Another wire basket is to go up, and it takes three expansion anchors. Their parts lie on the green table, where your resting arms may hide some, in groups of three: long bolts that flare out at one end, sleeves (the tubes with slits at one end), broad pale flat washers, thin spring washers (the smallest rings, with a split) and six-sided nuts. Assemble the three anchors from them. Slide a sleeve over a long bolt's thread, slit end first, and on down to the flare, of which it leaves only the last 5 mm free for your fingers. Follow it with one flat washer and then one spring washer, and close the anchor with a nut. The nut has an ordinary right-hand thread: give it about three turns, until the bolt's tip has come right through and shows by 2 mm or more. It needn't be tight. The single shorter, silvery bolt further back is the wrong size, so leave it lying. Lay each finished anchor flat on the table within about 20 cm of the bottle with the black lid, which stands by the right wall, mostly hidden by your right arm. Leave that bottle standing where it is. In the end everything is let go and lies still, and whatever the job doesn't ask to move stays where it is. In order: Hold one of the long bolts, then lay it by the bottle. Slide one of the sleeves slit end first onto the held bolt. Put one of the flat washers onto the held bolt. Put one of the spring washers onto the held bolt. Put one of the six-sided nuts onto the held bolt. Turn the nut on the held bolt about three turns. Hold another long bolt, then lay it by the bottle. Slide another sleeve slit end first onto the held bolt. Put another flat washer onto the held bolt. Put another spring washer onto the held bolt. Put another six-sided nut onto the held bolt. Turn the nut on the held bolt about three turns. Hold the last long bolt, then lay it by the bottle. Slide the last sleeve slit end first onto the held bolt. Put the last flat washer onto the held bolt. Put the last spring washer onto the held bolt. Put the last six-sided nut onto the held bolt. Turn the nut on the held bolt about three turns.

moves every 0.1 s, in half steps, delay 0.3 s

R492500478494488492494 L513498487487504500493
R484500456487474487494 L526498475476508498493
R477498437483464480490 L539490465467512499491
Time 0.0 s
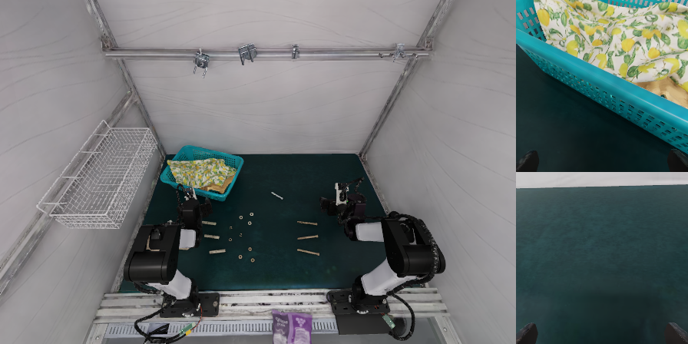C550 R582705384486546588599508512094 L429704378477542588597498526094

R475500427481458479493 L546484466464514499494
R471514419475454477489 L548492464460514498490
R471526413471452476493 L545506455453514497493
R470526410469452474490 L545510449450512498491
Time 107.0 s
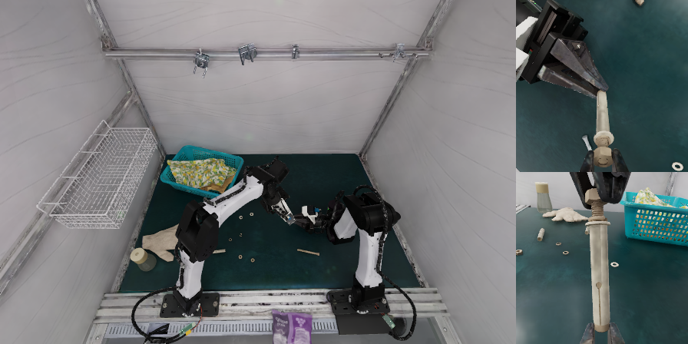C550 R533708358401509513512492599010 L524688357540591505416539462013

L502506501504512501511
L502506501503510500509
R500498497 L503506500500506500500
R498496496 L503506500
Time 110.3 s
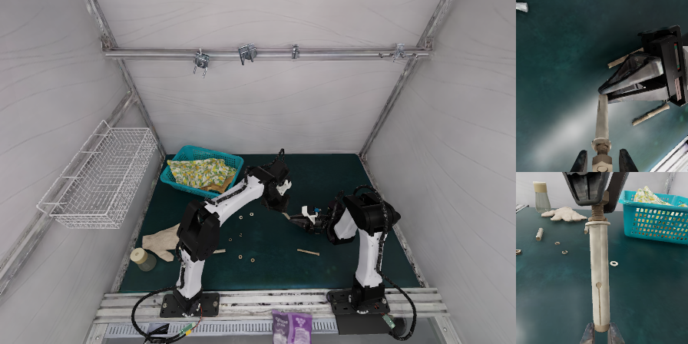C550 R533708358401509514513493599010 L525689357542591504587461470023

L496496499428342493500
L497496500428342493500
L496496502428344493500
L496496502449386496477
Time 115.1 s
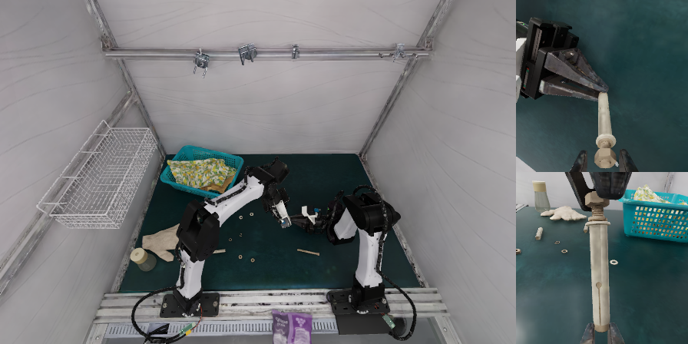C550 R533709358401509514514493599010 L524689357541591504413540473023

L500502500478456498500
L500500500460414495500
L500502500441378493500
L498502499434360492500
L498502499430350491500
L500502497427346491500
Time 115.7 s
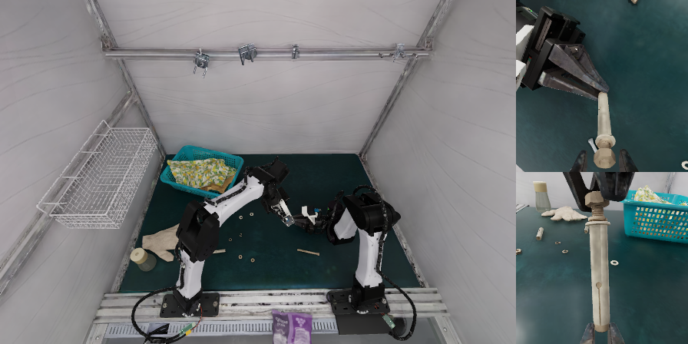C550 R533709358401509514513493599010 L524689357541591504425536444023

L500498500427344491500
L500498500428342490500
L500498500428342490500
L501498498428342490500
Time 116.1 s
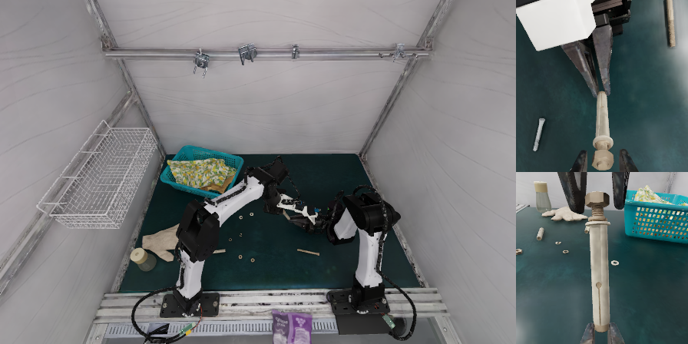C550 R533709358401509514513493599010 L524689356541591504484511402023

L503496503428342490500
L505496504428342490500
L505496504428342490500
L505496504428342490500
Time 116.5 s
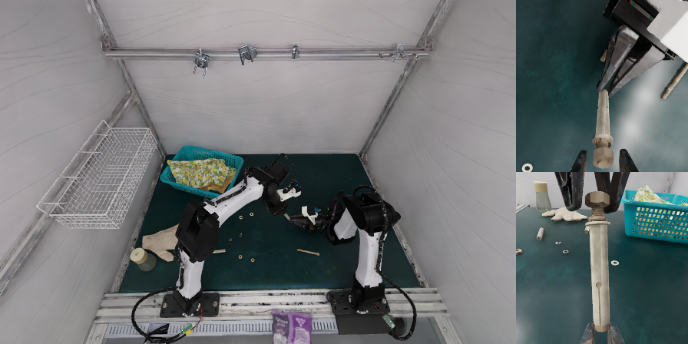C550 R533709358401509514513493599010 L524690356541591504556478420023

L505494504428342490500
L505494504428342490500
L506494505428342490500
L506494505428342490500
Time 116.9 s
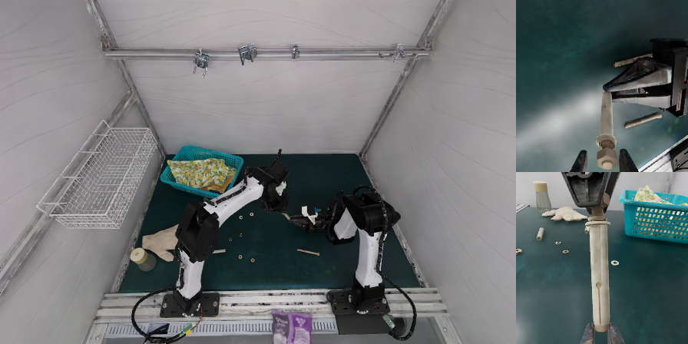C550 R533709358401509514513493599010 L524689356541591504591460491023

L506494505428344490500
L506494505428344490500
L508494506450386492477
L506494505468428494477
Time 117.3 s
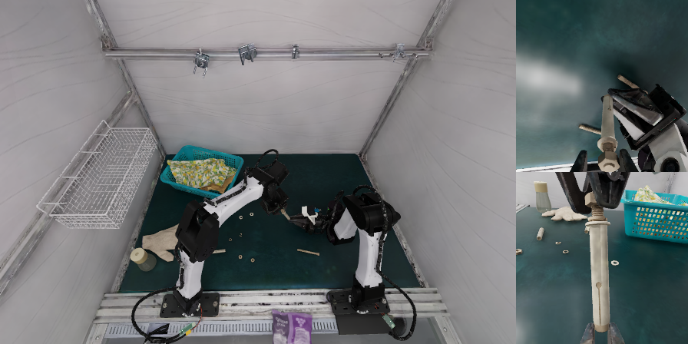C550 R533709358401509514513493599010 L524689356541591505567467567023

L505494504484462497488
L503496503490480500488
L503496503496490499488
L503496503517536501490
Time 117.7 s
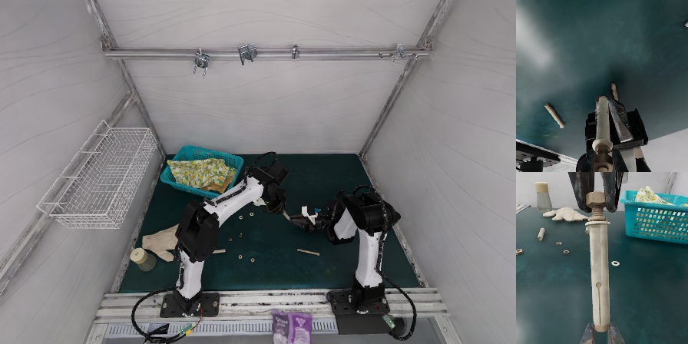C550 R533709358401509513513493599010 L524689357541591505528482594012

L503496503539582506490
L504496501556620507490
L503496500566642508490
L503498500572654510490
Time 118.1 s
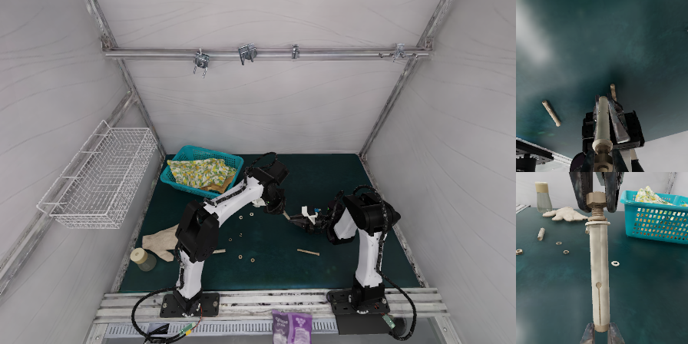C550 R533709358401509513513493599010 L524689357541591505536478591012

L501500498575658510490
L500500500575662510490
L498502499576662511490
L498502499576662511490
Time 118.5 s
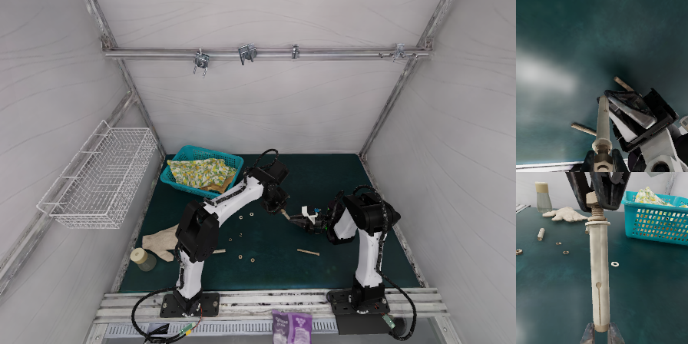C550 R533708358401509513513492599010 L525689357542591506582460540013

L498502499576662511490
L496504499576664511490
L496504499578664513490
L494504501578664513490
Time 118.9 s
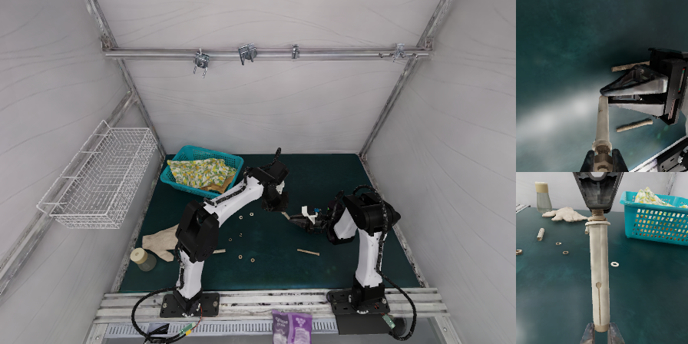C550 R533708358401509513513492599010 L525689356542590505580465451013

L494504501578664513490
L494504501578664513490
L496504502578664513490
L496504502578664513490
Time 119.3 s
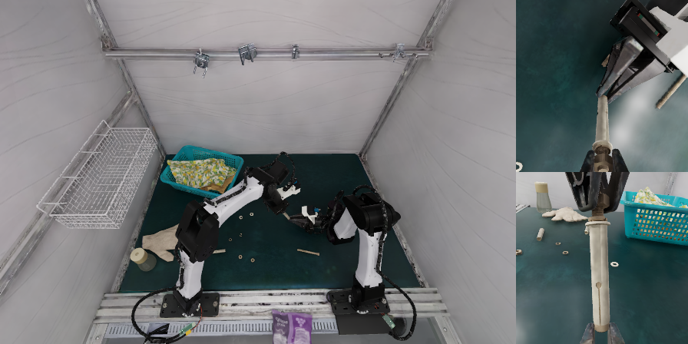C550 R532708358401509513513492599010 L525689356542590504532490406013

L497504503578664513490
L497504503578664513490
L499504504578664513490
L499502504558622509490
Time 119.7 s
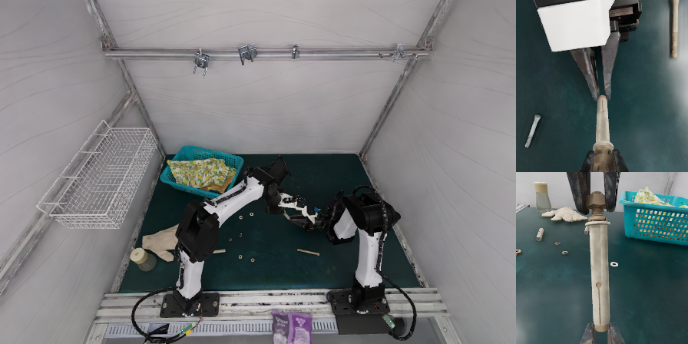C550 R532708358401509514513492599010 L524689356542591504458523412013

L501502506537578505490
L501502506520542504490
L501502506512524502490
L501500506509514502514
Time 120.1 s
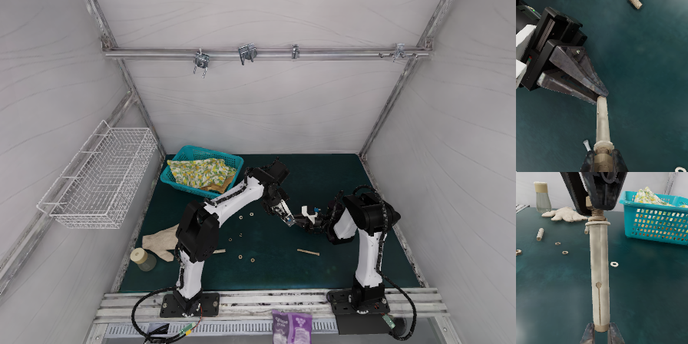C550 R532708358401509513513492599010 L524689356541591504417539461013

L501500506506510502511
L501500506504506501509
R499494502 L502502504
R497492503506500502491 L500508500
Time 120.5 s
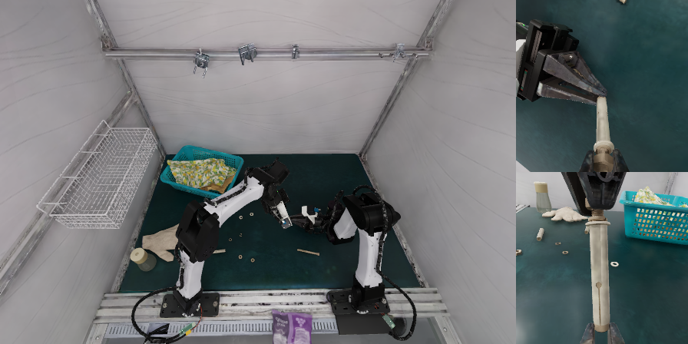C550 R533709358401510513513495599010 L524689357541591504413540471023

R497492503506500502491 L500508500
R497492503506500502491 L500508500
R499494502 L500508500
L500508500
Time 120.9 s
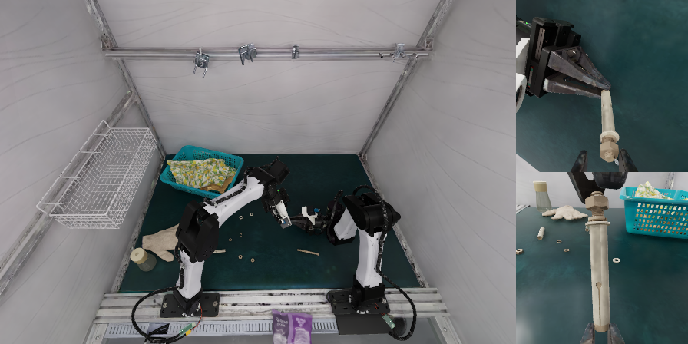C550 R533709358401510514513495599010 L524688357541591505413541473023

L500508500
L500508500
L500506500
hold
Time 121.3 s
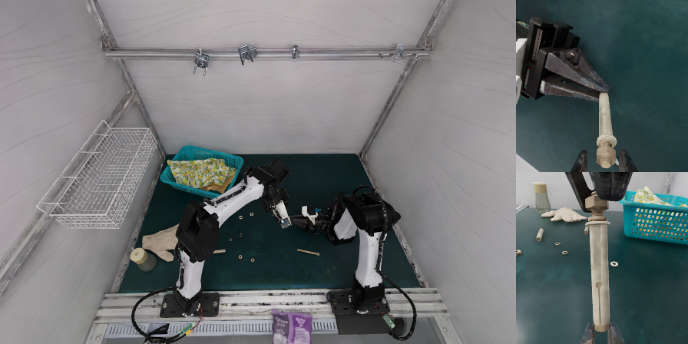C550 R533708358401509514513493599010 L524689357541591505413541473023

hold
hold
hold
L493486499
